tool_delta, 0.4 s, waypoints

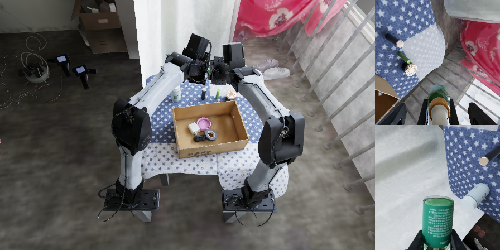R 109 648 666, -36 60 72, -10 74 -66, 30. L 83 636 656, 36 68 64, 14 -72 68, 71. Camera 901, 2 85 52, 100 -2 0

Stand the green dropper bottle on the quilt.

R500500499500500500470 L502501504499502499499
